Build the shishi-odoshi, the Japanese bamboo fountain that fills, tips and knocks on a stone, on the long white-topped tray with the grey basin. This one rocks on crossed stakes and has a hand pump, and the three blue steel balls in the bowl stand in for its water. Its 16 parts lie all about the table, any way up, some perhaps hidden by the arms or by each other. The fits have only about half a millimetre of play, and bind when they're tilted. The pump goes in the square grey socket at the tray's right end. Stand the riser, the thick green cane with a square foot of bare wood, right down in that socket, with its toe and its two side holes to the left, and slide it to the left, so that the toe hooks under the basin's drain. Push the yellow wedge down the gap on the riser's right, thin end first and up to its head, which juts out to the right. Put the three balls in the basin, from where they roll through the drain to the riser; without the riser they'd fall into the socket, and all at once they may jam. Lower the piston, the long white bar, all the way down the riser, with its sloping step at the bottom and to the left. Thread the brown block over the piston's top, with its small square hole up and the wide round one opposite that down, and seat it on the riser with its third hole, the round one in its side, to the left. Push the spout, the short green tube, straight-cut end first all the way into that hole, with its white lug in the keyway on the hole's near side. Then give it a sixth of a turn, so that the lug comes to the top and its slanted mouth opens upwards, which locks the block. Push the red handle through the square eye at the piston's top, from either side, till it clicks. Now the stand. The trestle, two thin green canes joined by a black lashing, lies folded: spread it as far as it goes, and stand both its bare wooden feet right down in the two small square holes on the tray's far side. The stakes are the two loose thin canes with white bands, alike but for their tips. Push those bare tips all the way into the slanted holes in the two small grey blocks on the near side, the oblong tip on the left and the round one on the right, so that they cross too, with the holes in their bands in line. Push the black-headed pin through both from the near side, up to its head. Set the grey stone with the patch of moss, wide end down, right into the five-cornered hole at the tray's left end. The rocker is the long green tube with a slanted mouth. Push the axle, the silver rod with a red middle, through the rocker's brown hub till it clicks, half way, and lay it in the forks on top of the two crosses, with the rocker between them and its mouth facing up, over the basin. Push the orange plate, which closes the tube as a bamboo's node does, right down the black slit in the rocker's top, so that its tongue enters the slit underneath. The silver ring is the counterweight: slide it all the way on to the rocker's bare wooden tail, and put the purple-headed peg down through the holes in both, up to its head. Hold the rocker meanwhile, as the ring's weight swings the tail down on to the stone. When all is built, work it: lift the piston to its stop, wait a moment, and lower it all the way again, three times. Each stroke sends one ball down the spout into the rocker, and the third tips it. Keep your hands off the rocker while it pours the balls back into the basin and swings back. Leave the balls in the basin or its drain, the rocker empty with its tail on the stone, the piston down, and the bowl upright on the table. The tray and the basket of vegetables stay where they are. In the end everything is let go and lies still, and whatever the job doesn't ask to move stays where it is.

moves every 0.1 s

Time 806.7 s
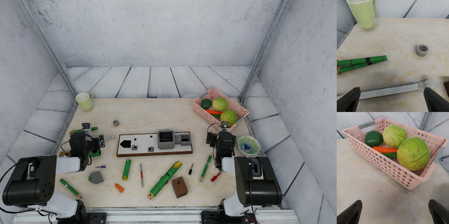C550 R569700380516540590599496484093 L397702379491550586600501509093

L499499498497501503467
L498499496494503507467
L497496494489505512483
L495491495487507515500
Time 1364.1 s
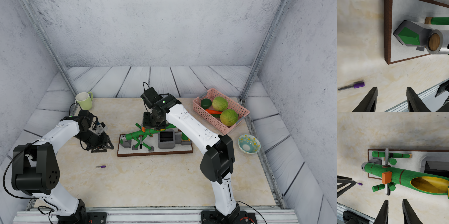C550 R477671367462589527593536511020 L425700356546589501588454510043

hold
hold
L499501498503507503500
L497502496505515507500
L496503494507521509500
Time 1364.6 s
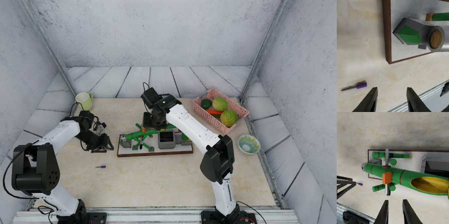C550 R477671367462589527593536511020 L425700356543590499590457503043

L495502493508524510500
L493502492508525511500
L493501491508526511500
L492500491508526511500
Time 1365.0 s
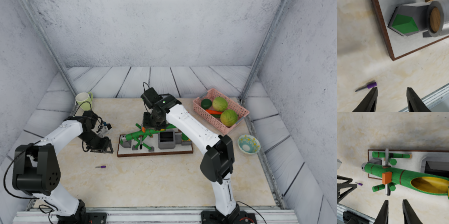C550 R477671367462589527593536511020 L424701354533594496592467477043

L492500491507526511500
L492501490506527511500
L492502490505527511500
L492502490505527511500
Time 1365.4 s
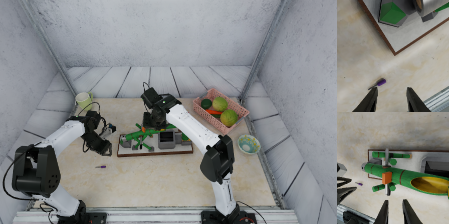C550 R477671367462589527593536511020 L423701352522597494585478452043

L491502489505527510500
L491502488504527510500
L491503487503527510500
L492504486501528511500
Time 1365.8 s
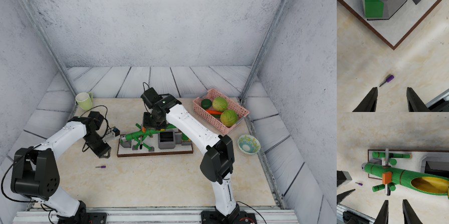C550 R477671367462589527593536511020 L422701350511599495571489430043

L492505486501528511500
L491505486500528511500
L490505486500527510500
L491504487500527510500
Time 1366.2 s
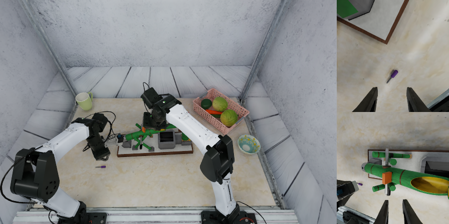C550 R477671367462589527593536511020 L421702347500600495549496413043

L491504487499527510500
L491504487499527511500
L491504487499527511500
L491509487498525510500
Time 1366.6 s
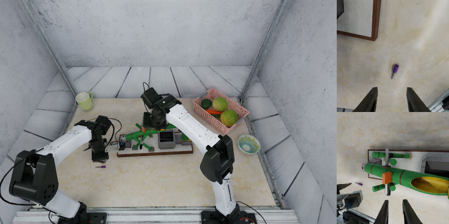C550 R477671367462589527593536511020 L420703344489599497524499403043

L491512489498523509500
L493511493499516507500
L495511496500511504500
L496510499501506502500
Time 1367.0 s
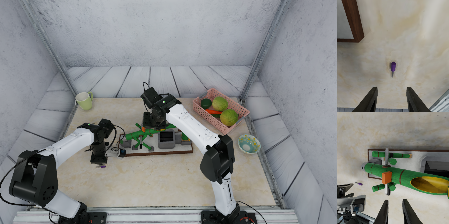C550 R477671367462589527593536511020 L419705342482598497508499400043

L497512498500504502500
L497512497500503502500
L498513497500503501500
L498513496
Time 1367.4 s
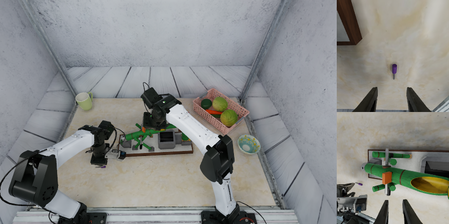C550 R477671367462589527593536511020 L419707342481598499504500400043

L498510497
L498508497
L498507497
L498507496
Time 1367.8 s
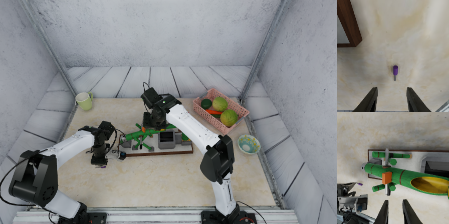C550 R477671367462589527593536511020 L419708343481598500503501400043

L498507495
L498507495
L498505495
L499503498
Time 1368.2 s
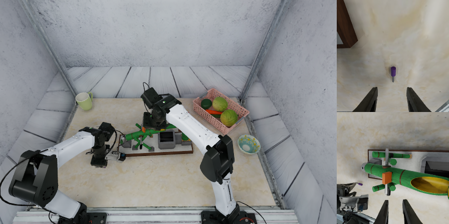C550 R477671367462589527593536511020 L419709342481598499503500400043

L499502499
hold
hold
hold
hold
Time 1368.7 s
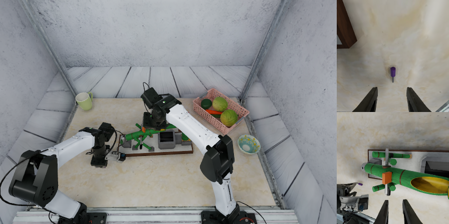C550 R477671367462589527593536511020 L419709342481598499503499400043

L498509499499500500487
L497516500499500500487
L497516500500500500493
L497515502
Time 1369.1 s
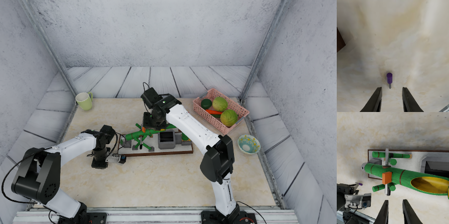C550 R477671367462589527593536511020 L418714340480598497503497400031

L497512505
L497511505
L498510504
L498509504
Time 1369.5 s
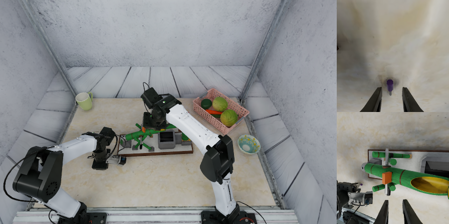C550 R477671367462589527593536511020 L417718341480598498503498400031

L498506504
L498506503
L498507503
L497507502
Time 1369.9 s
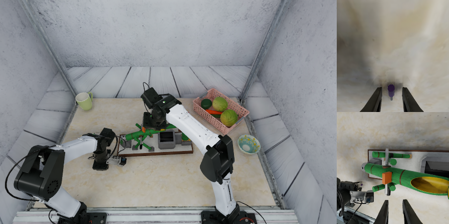C550 R477671367462589527593536511020 L417720341480598498503499400031

L497505502
L498502502
L499500502
hold
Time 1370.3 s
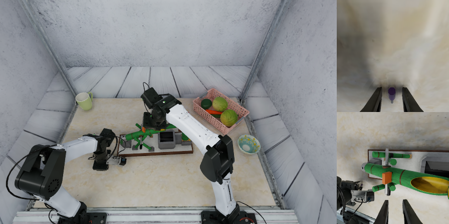C550 R477671367462589527593536511020 L417721341480598499503499400031

hold
hold
L499500501500500500470
L499500501500500500470
L499500500500500500489
